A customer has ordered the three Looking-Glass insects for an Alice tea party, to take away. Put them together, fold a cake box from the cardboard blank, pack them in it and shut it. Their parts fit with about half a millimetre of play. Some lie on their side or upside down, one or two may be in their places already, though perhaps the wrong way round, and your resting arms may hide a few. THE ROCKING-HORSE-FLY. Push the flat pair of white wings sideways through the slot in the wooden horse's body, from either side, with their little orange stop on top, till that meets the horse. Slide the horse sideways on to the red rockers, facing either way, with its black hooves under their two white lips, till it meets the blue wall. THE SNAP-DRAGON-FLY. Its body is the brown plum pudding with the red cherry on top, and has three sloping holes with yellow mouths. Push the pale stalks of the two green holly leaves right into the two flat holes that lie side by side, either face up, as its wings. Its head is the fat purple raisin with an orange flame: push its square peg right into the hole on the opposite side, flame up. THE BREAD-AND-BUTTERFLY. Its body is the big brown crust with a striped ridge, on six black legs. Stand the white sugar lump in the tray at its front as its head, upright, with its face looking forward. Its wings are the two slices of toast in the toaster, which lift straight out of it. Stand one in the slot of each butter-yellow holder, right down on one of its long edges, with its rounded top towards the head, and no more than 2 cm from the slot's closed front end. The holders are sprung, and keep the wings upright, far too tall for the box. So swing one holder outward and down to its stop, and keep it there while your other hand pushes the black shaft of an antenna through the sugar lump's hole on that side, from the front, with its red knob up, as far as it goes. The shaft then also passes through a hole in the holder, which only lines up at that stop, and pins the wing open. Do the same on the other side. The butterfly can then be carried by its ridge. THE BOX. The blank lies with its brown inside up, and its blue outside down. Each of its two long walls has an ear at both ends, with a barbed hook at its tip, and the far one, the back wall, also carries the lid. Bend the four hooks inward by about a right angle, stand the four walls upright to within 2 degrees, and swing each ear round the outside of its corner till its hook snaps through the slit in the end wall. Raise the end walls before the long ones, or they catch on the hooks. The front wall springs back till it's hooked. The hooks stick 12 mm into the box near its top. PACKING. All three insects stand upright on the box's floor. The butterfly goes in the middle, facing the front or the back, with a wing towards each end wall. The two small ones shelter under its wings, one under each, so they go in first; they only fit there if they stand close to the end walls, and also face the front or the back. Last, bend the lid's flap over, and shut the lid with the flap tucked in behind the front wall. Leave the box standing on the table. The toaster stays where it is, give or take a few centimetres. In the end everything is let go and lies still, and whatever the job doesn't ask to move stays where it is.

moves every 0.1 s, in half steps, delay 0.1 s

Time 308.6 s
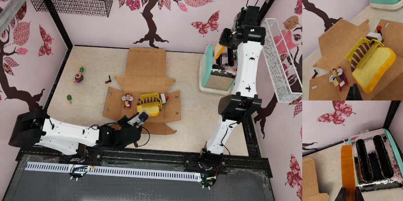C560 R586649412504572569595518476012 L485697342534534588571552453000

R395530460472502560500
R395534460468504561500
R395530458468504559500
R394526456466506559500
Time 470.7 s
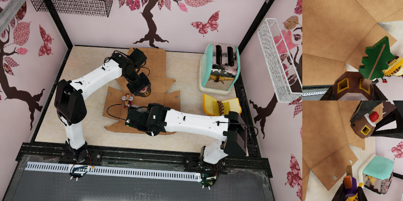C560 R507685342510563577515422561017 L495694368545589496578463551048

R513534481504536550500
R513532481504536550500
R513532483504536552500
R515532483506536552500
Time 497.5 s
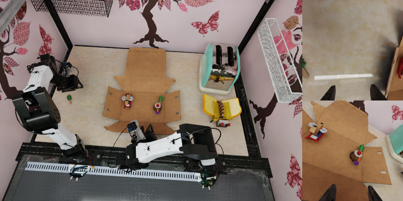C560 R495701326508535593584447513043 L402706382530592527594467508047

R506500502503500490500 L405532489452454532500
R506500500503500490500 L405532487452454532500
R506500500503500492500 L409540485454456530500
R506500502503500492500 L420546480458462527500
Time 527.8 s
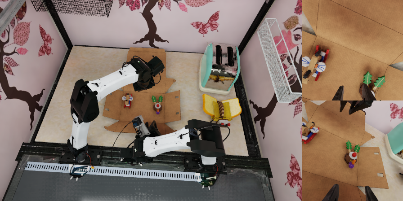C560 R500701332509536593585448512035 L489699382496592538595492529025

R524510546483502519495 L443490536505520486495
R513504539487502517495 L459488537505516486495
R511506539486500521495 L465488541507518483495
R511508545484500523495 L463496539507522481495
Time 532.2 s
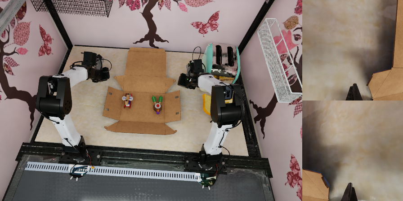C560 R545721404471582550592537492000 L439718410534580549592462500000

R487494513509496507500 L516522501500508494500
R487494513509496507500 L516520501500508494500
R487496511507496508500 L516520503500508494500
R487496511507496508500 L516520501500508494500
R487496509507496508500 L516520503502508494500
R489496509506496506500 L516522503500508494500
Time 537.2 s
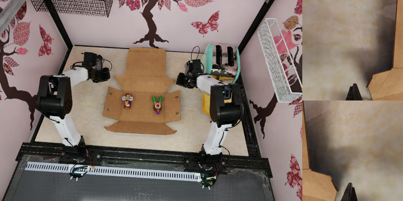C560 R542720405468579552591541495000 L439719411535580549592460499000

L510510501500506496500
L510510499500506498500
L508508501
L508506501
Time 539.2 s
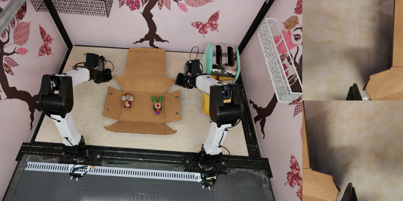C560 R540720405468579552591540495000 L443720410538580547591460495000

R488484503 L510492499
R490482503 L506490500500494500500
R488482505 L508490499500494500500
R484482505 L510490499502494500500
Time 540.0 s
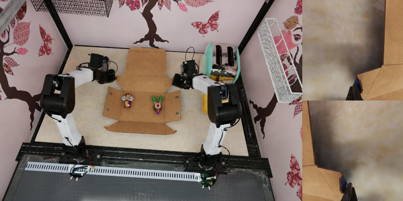C560 R536721404469580551592540494000 L448721410539580546591459494000

R491480509 L504490502502494500500
R491482509 L502490502502494500500
R493482509 L500490502
R493482509 L498490502
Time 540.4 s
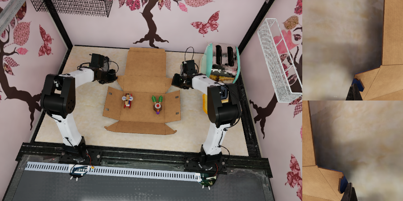C560 R536721404469580551592539494000 L448721409538580546591459494000

R493482509 L498490502
R493482509 L498490502
R493484509 L498488504
R494488504 L498490502
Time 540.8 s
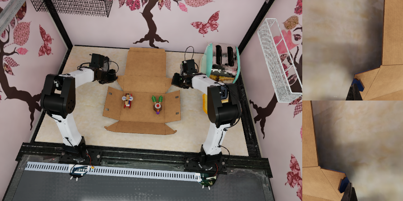C560 R535720405469580552592540494000 L448721409538580546591459495000

R498494502 L498490502
L498490502
L498490502
L498490502
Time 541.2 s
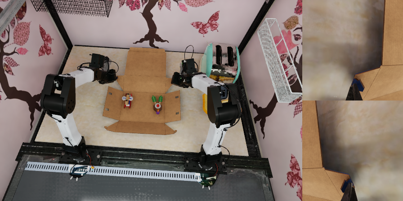C560 R535719405469579553592540495000 L448721409538580546591459495000

L498490502
L498490502
L498486502
L498482502504498500500
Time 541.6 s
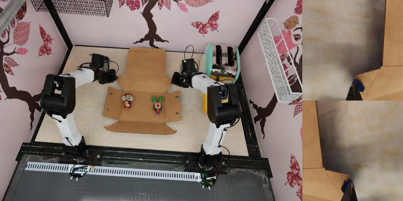C560 R535719406469579553592540495000 L448720410538580547591459496000

L498486502
L498490502
L498500500
L498506498498502500500
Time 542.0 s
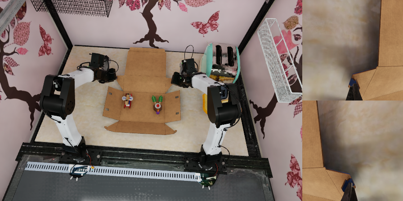C560 R535718405468579552591540495000 L449719410538579548591459496000

L498506498
L500504498
L498506498
L498504498
L500504498
L498504498
L500504498
L500504498
L500504498
L498504498
L498504498
L500504498
L500504498
R510496499 L490502499
R518494499 L482500499
R520492498 L476498500
R518490499 L480496500
R518488499 L478494498
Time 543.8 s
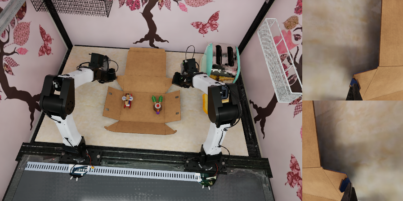C560 R536719405468580551591541494000 L448719410537579548591459496000

R516486499 L478492500
R520482498 L478490500
R522480498 L474486500
R518478499 L480486502
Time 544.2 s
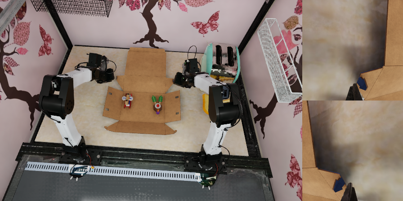C560 R538719405468580551591541493000 L445719410537580547591459497000

R510480499506496500500 L486484501
R506484500 L492484503
R504486500 L494484502
R504486500 L492484505
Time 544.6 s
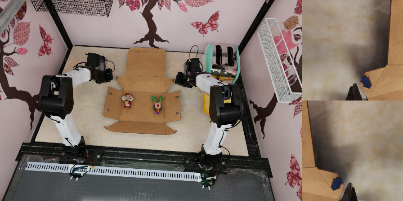C560 R540718405467580551591541494000 L444719409537580547591459497000

R504486500 L492484505
R504486500 L492484505
R504486500 L492484505
R504486500 L492484505
R504488500 L492484505
R504494500 L494484506
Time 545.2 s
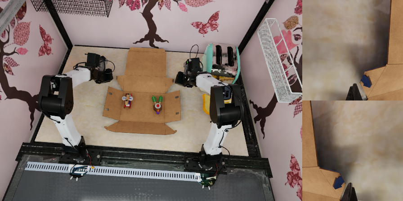C560 R540717405467579552591541495000 L444719409537580547591459497000

L496486506
R502504498 L496486506
R500506496 L496488504
R500506496 L496488504
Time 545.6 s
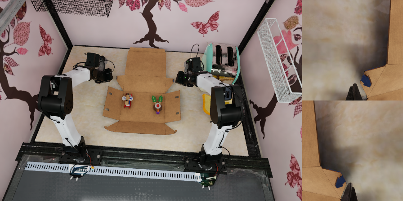C560 R540716405467578552591541496000 L443719409538580547591459496000

R500506498 L496488506
R500506496 L496488504
R500506496 L496488506
R500506498 L496488506
R500506496 L496488504
R500504496 L496488506
R500506496 L496488504
R502498468488496501500 L494478476494504500500
R501488438480492500500 L490470447484508501500
R501480414472490500500 L488462423476512502500
R500486424474490500500 L489470433478512500500
R500500416468488500500 L488482425472512500500
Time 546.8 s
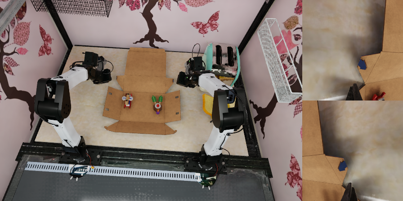C560 R540712399465581547591541496000 L443714403538583541591460496000

R501510408464488501500 L489492413468514500500
R500504396462486501500 L488492399464516501500
R500498418470490502500 L490488419472514500500
R499500412468488502500 L490488417470514500500
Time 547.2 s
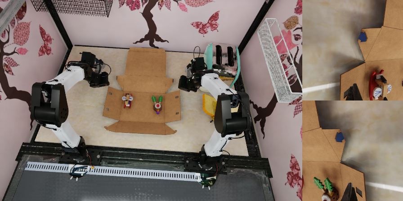C560 R541710387463586534591541496000 L441712392539587528592460496000

R501508406464488501500 L489492411468514500500
R500508392460486501500 L488490399464514499500
R499506412468488500500 L492490418472512498500
R499506408466488501500 L491492412470512498500
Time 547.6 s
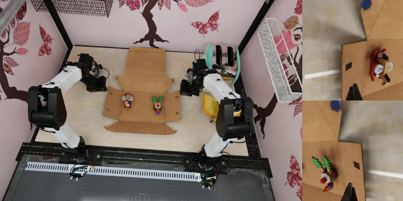C560 R541708376461590521591541496000 L440710380540591515592461496000

R500512398462488501500 L491496404466514499500
R501512384458486501500 L490496388460514499500
R501512404466488501500 L491498408466512499500
R501510402464488503500 L490502400464512499500
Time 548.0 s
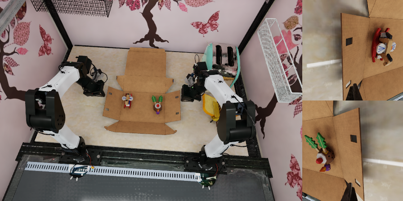C560 R541708364460591507591540496000 L438709370539592502592461495000

R500512398462488503500 L490504392462512499500
R499512386458486501500 L489504380458514499500
R499510404464488501500 L490500400464512499500
R499510402462488501500 L490502400462512499500
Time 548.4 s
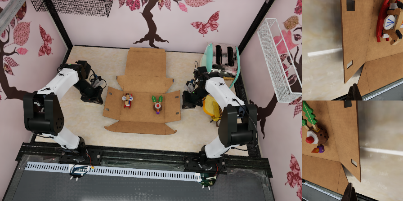C560 R541708353459591494591540497000 L437709358538592489592461494000

R500512394460488501500 L488506395460512499500
R499514380456486501500 L487506379456512499500
R498510400462488503500 L488502401462510501500
R495516408464488503500 L491508408466510501500
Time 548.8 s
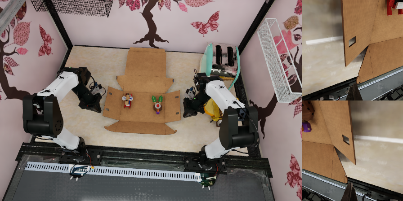C560 R542710341460589480592540495000 L436710346537589474591460494000

R492522416466488503500 L492514418468510500500
R492526414466488501500 L494520414466510503500
R491518431472490502500 L495512430472508502500
R490518449478494502500 L498514448478506502500
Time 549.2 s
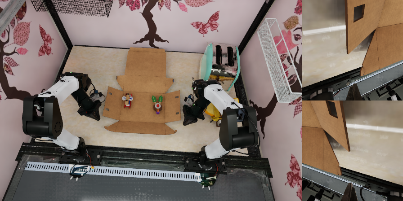C560 R542713332460586469591540496000 L435713337537586464591459495000

R489520461482496501500 L501516460482506501500
R487524467484496501500 L503520466484506501500
R490520473486498499500 L502516472486504501500
R490520477486498499500 L502516476486502501500
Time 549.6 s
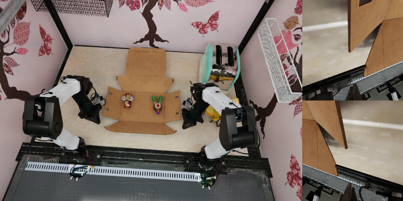C560 R541715329461585466591541497000 L436715334536585461591459495000

R490520479486500499500 L504516478486502501500
R490524477484500499500 L506518475484502501500
R490526477482502499500 L506520475484500501500
R490526477482502497500 L506520475482500501500
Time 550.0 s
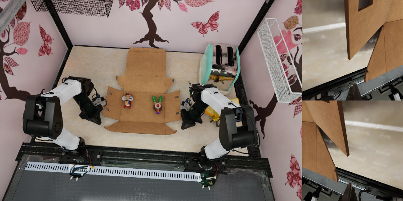C560 R540717329460586467591541498000 L436718334535585462591459493000

R492520477482502497500 L504514476482498501500
R494514474484502497500 L504508476482498501500
R496510474482502497500 L502504474482498501500
R496510472482500497500 L502504474482498501500
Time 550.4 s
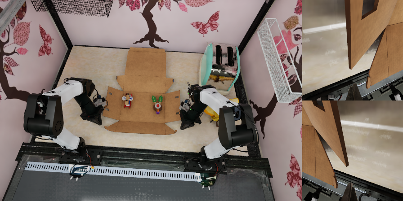C560 R539719330460586467591541498000 L437719335535586462591459492000

R496508472482500497500 L502502472482498501500
R496508472482500497500 L502502472482498501500
R498508472482502497500 L500502472482498501500
R498508474482502497500 L500502472482498501500
R498508472482502497500 L500502472482498501500
R498508472482502497500 L500502472482498501500
R498508472482502497500 L500502472482498501500
R498508472482500497500 L500502472482498501500
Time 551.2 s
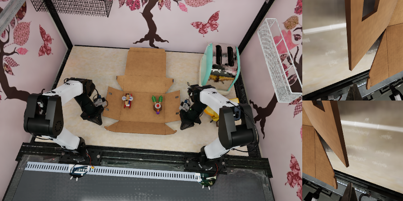C560 R539719330460586467591541498000 L437720335535586462591460493000

R498508472482500497500 L500500474484498501500
R498506474484500499500 L502498480486500501500
R498504476486500499500 L503496486490500499500
R498504478486500499500 L503496490494500498500
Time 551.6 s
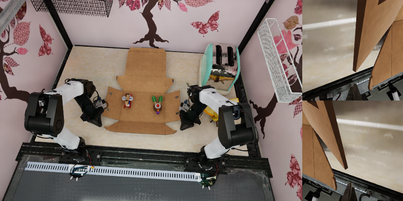C560 R539720329460585465591541497000 L437720332534584458592460495000

R498504478486500499500 L501494492
R498504478486500497500 L501494492
R498504478486500497500 L501494492
R500504478486500497500 L501494492
R500504480486500497500 L501494492
R500504480486500497500 L501494492
R500502480488500497500 L502494494
R500502480488500499500 L502496496
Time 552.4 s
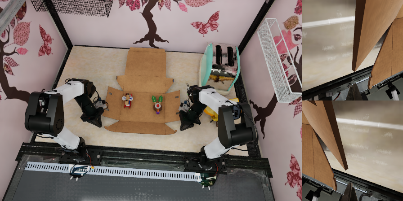C560 R539720329460585465591541497000 L437720332535583457591460496000

R500502480488500499500
R500502480488500499500
R500502480488500499500
R500502474484500497500
R502502468480502498500
